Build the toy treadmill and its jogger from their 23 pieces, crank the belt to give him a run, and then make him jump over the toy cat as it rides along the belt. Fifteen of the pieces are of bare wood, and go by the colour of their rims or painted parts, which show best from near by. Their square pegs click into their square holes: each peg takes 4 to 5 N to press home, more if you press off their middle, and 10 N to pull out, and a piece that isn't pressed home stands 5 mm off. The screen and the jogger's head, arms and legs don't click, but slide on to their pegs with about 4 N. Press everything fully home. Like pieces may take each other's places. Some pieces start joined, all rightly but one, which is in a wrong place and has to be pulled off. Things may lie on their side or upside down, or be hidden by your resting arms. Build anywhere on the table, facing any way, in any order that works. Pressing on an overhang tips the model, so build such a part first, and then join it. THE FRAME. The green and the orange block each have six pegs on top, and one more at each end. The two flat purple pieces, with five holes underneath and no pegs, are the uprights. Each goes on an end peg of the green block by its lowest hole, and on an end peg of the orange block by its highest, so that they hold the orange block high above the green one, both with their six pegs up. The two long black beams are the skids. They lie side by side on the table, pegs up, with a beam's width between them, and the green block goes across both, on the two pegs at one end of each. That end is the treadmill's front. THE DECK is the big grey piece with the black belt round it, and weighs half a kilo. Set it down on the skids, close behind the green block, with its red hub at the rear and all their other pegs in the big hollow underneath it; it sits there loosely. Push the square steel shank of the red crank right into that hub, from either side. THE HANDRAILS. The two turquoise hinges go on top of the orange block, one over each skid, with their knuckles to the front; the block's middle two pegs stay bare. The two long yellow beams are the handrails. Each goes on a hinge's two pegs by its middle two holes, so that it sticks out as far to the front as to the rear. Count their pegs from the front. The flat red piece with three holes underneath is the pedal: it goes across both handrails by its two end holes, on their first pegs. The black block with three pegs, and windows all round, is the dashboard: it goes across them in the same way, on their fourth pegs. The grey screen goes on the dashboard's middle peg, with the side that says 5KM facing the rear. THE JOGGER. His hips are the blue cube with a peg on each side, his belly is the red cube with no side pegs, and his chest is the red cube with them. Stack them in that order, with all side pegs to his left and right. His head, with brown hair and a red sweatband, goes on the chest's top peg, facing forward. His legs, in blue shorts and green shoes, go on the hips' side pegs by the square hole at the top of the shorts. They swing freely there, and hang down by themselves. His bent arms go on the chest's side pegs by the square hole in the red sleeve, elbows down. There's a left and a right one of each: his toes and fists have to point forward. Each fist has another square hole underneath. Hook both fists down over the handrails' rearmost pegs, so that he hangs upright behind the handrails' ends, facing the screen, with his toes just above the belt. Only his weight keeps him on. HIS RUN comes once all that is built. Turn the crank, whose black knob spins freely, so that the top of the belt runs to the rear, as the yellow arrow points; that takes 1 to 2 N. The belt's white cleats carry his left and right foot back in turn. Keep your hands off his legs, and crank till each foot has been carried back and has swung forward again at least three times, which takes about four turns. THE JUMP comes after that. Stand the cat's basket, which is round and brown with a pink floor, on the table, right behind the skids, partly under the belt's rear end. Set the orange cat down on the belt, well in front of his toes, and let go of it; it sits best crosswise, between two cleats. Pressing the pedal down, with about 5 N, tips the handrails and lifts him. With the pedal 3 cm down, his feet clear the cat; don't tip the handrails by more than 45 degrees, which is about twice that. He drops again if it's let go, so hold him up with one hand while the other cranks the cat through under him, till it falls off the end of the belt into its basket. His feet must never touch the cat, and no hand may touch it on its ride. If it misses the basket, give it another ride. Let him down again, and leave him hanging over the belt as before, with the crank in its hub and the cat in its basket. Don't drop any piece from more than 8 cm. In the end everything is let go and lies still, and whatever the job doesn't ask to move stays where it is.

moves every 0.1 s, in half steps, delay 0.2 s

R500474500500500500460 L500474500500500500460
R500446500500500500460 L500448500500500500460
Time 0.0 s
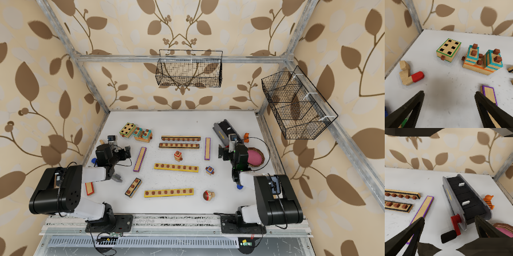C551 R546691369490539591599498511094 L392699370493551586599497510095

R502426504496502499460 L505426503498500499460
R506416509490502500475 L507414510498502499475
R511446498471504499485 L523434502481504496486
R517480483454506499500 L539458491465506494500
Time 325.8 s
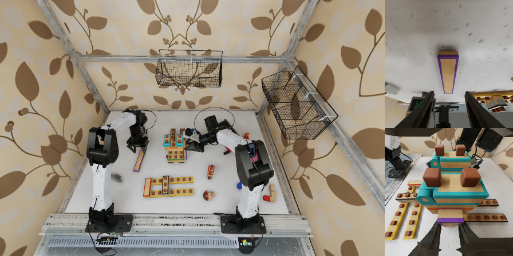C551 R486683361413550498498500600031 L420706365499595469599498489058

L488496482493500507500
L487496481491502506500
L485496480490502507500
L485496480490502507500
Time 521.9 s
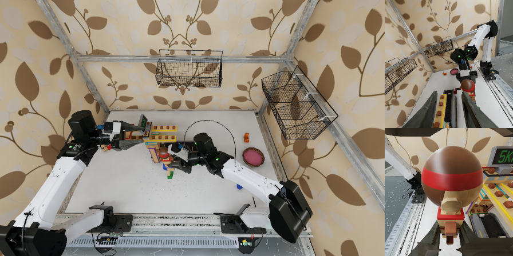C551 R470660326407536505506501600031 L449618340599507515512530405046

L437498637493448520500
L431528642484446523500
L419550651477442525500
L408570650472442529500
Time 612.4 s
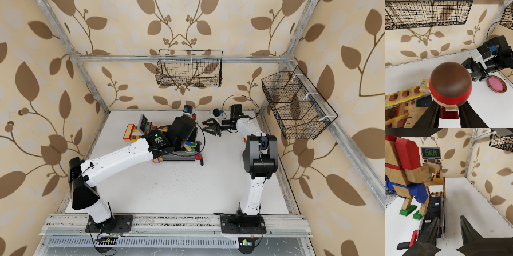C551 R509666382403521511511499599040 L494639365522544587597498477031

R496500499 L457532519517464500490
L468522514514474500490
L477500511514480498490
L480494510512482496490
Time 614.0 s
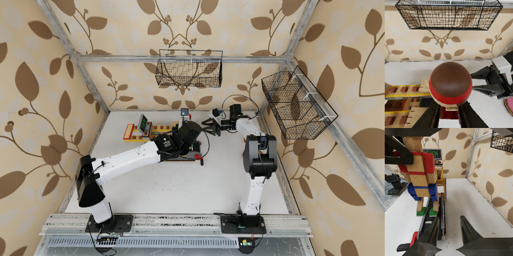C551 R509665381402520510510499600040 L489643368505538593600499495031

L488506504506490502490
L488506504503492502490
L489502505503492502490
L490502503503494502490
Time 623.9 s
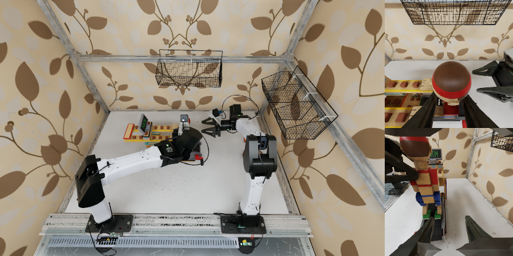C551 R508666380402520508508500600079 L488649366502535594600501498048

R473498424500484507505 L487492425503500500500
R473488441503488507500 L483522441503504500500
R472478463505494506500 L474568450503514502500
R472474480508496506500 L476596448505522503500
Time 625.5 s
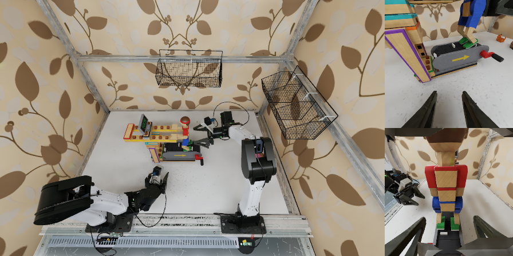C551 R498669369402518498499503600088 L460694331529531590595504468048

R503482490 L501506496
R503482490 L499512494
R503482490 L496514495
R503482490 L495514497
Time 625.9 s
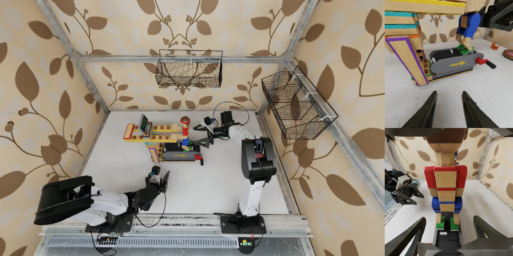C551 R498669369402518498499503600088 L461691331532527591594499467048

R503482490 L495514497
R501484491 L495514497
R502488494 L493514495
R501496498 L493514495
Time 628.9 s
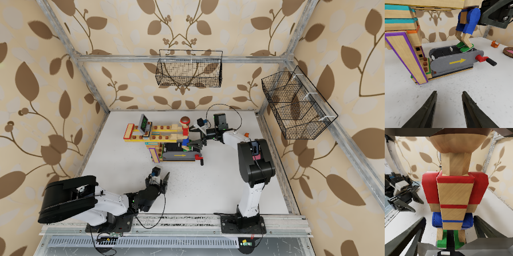C551 R488669367401515496496502600088 L461693331532528590594500466048

R495496511505506496500
R493496510505504496500
R494496508505504496500
R494496508505504496500
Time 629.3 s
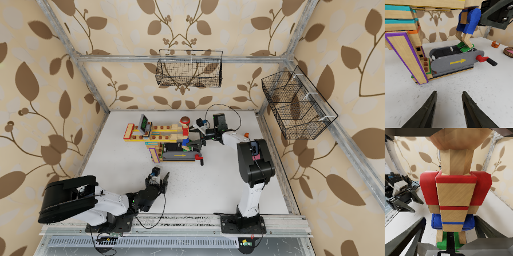C551 R488669367401515496497502600088 L461693331532528591594500467048

R494496508505504496500
R494496508505504496500
R494496508505504496500
R494496508505504496500
R494496508504504498500
R495494507
R498492506
R499492504
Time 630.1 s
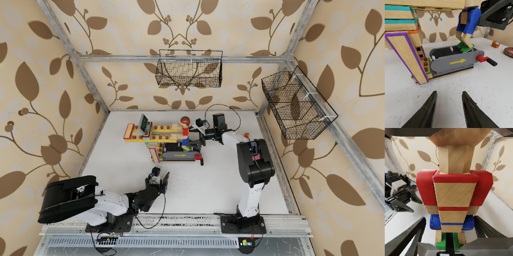C551 R487670367401516498498501600088 L461693331532528591594500467048

R499494504
R500494503
R499494502
R499494502
R499494502
R499494502
R499494502
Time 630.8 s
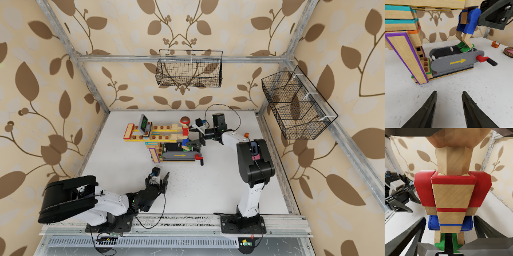C551 R487670367401517498498501600088 L461693331532528591594500467048

R499494502
R500496500
hold
hold
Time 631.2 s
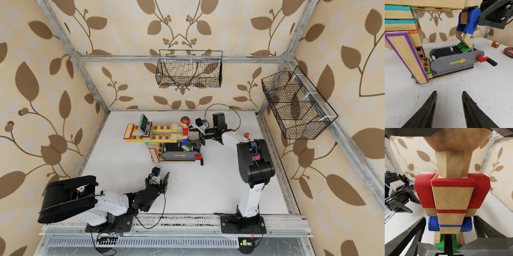C551 R487669368401517498498501600088 L461693331532528591594500467048

hold
R500500500501500498495
R500500500501500498495
R500500500498500499493
R500498500500500500493
R500498500500500500493
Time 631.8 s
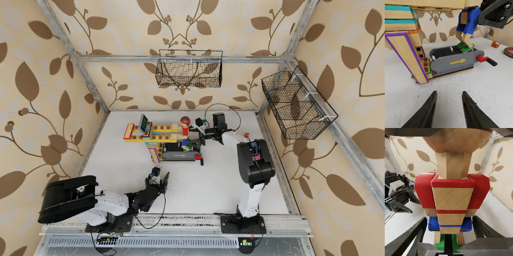C551 R487669368401517499499501600083 L461693331532528591594500467048

R500498500500500500493
R499498502500500500493
R499500502500500500493
R499500502500500500493
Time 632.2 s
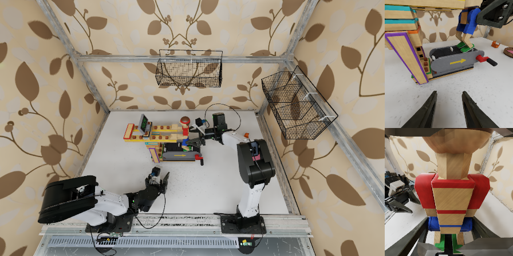C551 R487669368401517499499501600071 L461693331532528591594500467048

R500500500500500500493
R500500500501500498493
R500500500500500500493
R502498501500500500495
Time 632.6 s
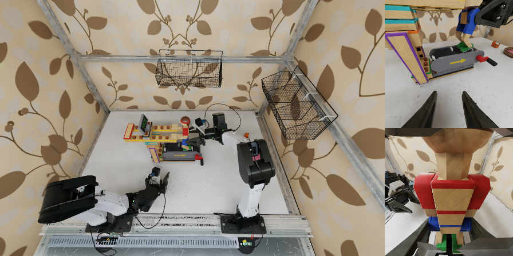C551 R487669368401517499499501600064 L461693331532528591594500467048

R502498501500498500495
R502498501502498501506
hold
hold
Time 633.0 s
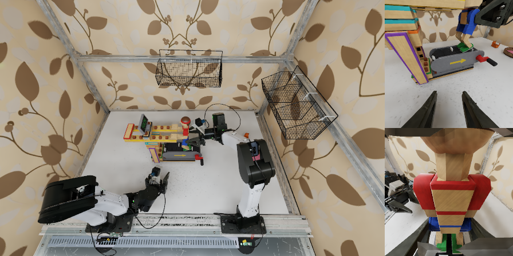C551 R487669368402517499499501600064 L461693331532528591594500467048

hold
R502498501502500501518
R502498501502500501518
R502498501502500501511
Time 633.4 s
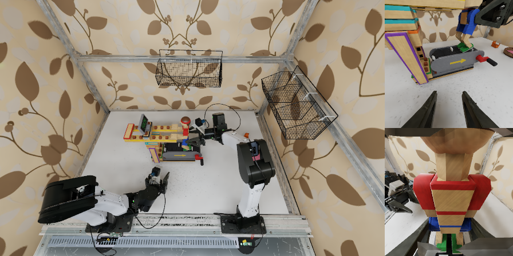C551 R487669368402517499499501600070 L461693331532528591594500467048

hold
hold
hold
hold
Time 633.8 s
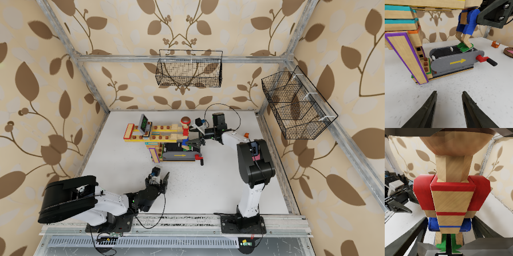C551 R487669368401517499499500600081 L461693331532528591594500467048

hold
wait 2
R526496499
R553492498
R562490495497500498500
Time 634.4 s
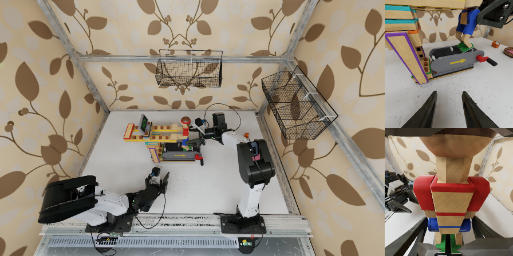C551 R487669368401517499499500600081 L461693331532528591594500467048

R565486495496500495500
R543502474485508480500
R528522454472516463500
R526544443463530449500
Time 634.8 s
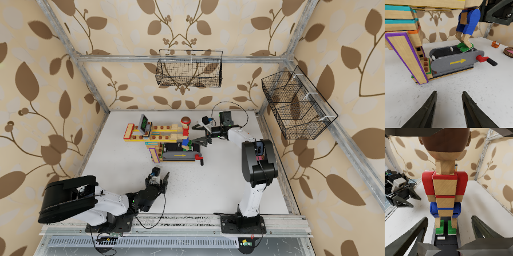C551 R497667369402520502502500600081 L461693331532528591594500467048

R531562439456540437500
R539578439452548434500
R547588445451554431500
R551598446454560430500
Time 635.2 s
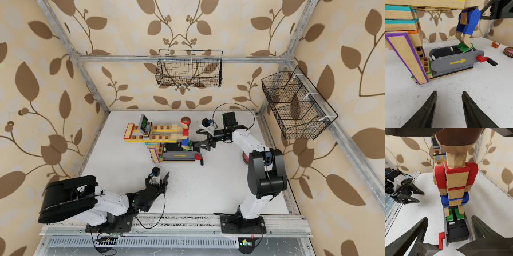C551 R501669360411543512519511598081 L461693331532528591594500467048

R553602447457564430500
R552604448464568433500
R552600454473574434500
R549596462484580440495
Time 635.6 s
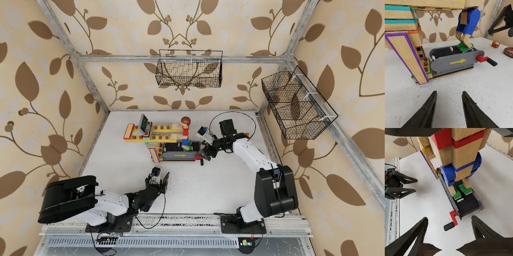C551 R506680350433571522547517586081 L461693331532528591594500467048

R546584474499586443495
R536566487517590456493
R528550495533592464493
R522528501549592483493
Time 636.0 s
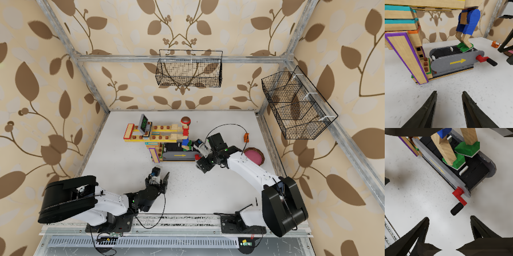C551 R509694340465588533575504566075 L461693331532528591594500467048

R515506506561592497493
R517484507568588514493
R514466508575582526493
R519458508574574538493
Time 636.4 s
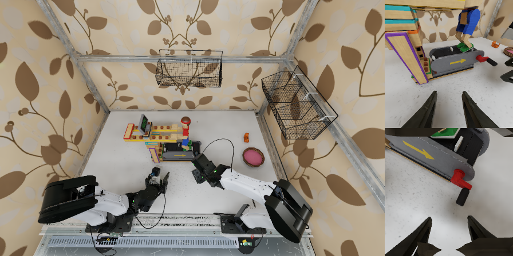C551 R508701333487580558592487538064 L461693331532528591594500467048

R520454510572566544493
R522468535554550534493
R520484558538536522493
R513490554525524510493
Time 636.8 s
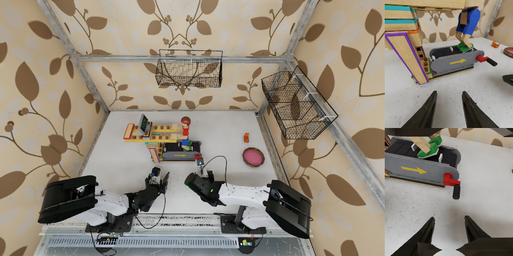C551 R508699331493561579599494513055 L461693331532528591594500467048

R514494535518516503493
R510490517513510499494
R515494510511508495500
R517498507509508491500
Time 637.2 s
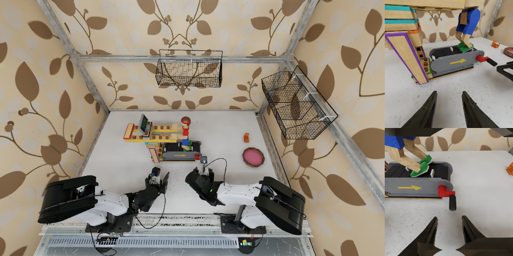C551 R508697338495553585600504503044 L461693331532528591594500467048

R518500506507508490500
R519502504505508489500
R519502504505508489500
R519502504505508489500
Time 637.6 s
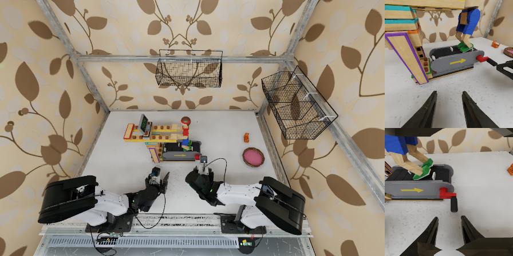C551 R507697338495552585600505503043 L461693331532528591594500467048

R519502504505508489500
R521502505505508489500
R521502505505508489500
R517504504504506491500
R515504503504504491500
R513504502504504491500
R513506502504504491500
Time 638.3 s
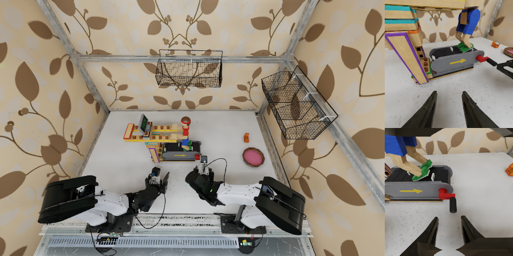C551 R508697338496551586600504502043 L461693331532528591594500467048

R513504502503504492500
R515504503503506492500
R513506502503504492500
R513506502503504492500
R513504502503504492500
R513504502503504492500
R512504501503504492500
R512504501503504492500
R513504502503504492500
R514514518503506492500
R514522529501506491500
R513526534501504491500
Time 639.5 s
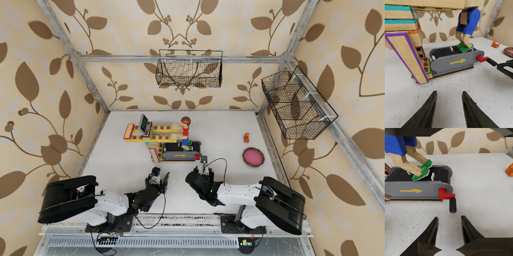C551 R508697338496551586600504502043 L461693331532528591594500467048

R507520532502502494500
R497512528
R498512523
R497512522
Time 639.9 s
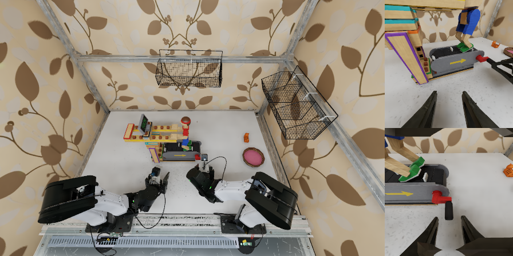C551 R510700343501551586600501499043 L461693331532528591594500467048

R498510520
R498510520
R498510520
R496508517
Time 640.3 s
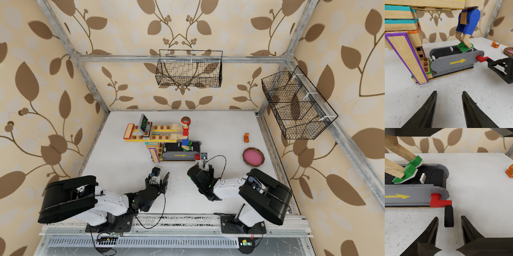C551 R510702346500551586600501499043 L461693331532528591594500467048

R496504512
R494500508
R497500508
R498500506
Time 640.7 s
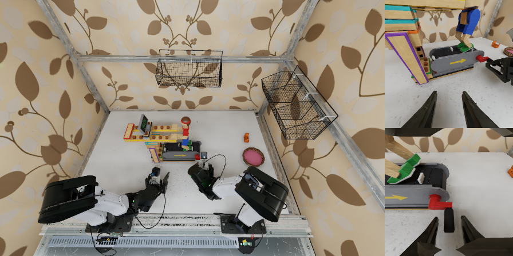C551 R510703347500551586600501500043 L461693331532528591594500467048

R498500506
R498502506
R498502506
R498502506
R498502506
R498502506
R499500504
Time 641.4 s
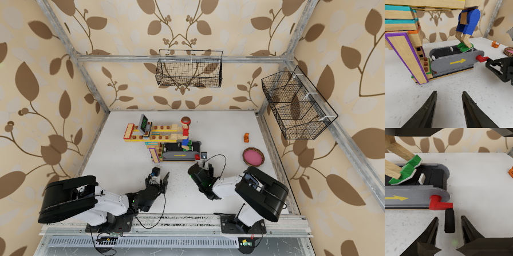C551 R510703347500551586600501500043 L461693331532528591594500467048

R499496504
R499496504
R501496506
R502496504
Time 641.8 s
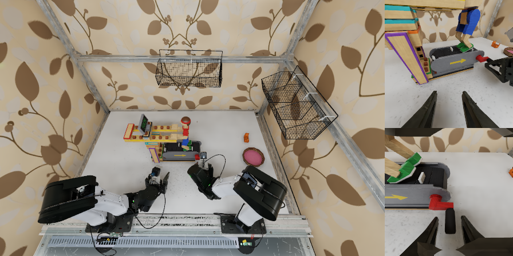C551 R510703347500551586600500500043 L461693331532528591594500467048

R500496503
hold
hold
R499498502501500498460
R499498502500500500460
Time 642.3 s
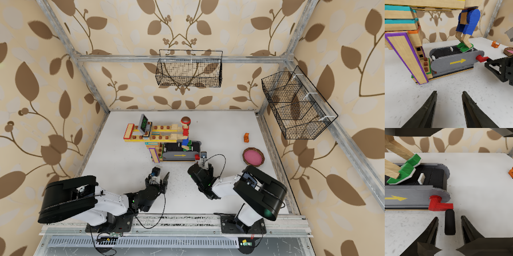C551 R510703348500551586600500500043 L461693331532528591594500467048

R500498500500500500479
R500498500500500500485
R500498500500500500485
R502498501500500500485
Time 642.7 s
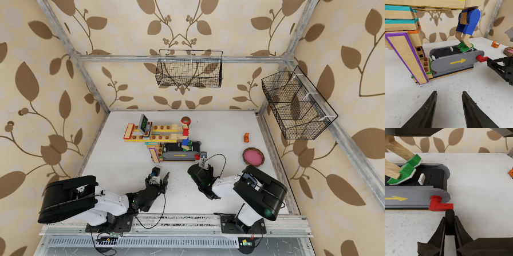C551 R510703348500551586600500500016 L461693331532528591594500467048

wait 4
R503520492495498497490
R508542486489494492490
R498548486489494495490
R488550489492494497490
R477544491494494501490
R467536494498494503490
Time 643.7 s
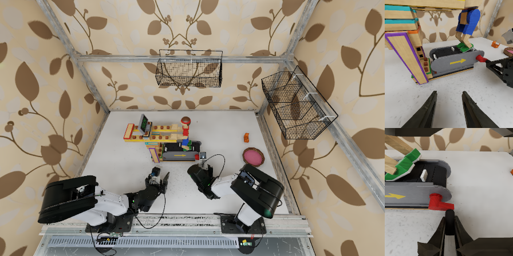C551 R509706348500552586600499501016 L461693331532528591594500467048

R459526495499496504490
R451516497501498506490
R450504498503500507490
R448492500503500507490
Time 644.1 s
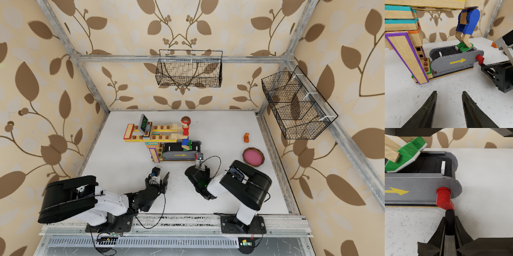C551 R504710348497551586600501502016 L461693331532528591594500467048

R457482501504504505490
R463476501505504503490
R473472500503506502490
R478466499503506500490
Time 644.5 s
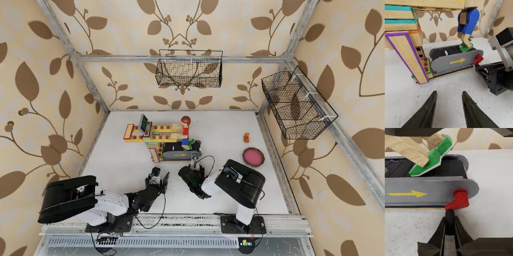C551 R497707349497549587600503502016 L461693331532528591594500467048

R488458499504506501490
R493448500505506503490
R506444499505506503490
R521448498504508501490
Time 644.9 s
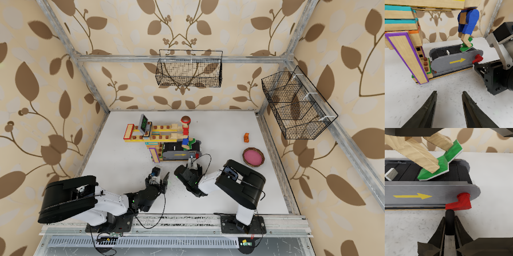C551 R496704349500550586600499501016 L461693331532528591594500467048

R537458497502510497490
R547468496502510494490
R553482494500508493490
R563494491497506490490
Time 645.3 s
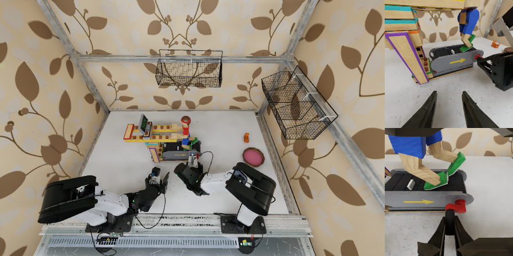C551 R498698349500550586600499500016 L461693331532528591594500467048

R565510488495504489490
R566522486494504488490
R559536483493502490490
R553546481491500491490
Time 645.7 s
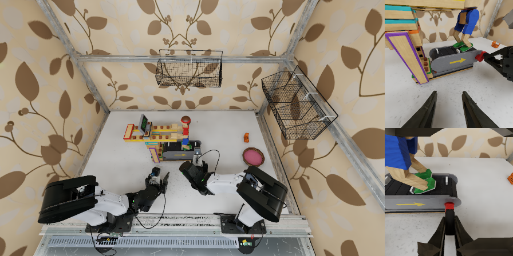C551 R505696349502551586600498499016 L461693331532528591594500467048

R540552482490498493490
R530552482491496496490
R519554484492494497490
R510560485492494497490
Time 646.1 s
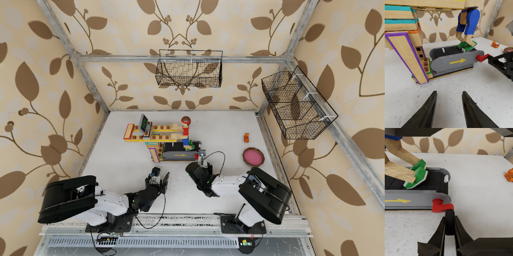C551 R509700348501552585600498500016 L461693331532528591594500467048

R498560486492494497490
R486556488496494499490
R473546490496494502490
R466538493499494504490
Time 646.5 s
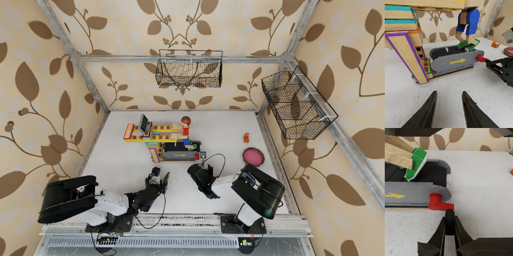C551 R509706348500552585600499501016 L461693331532528591594500467048

R457524494501496506490
R451514497501498506490
R450502498503500507490
R448492500503500507490
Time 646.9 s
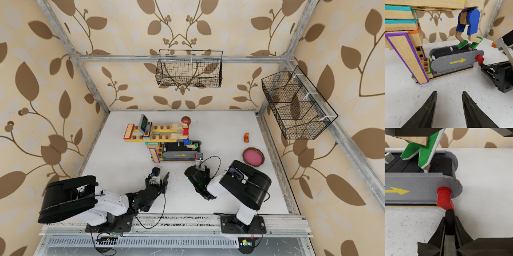C551 R504710348497551586600501502016 L461693331532528591594500467048

R458482500504502505490
R463476501505504503490
R473470500504506501490
R478464499503506500490
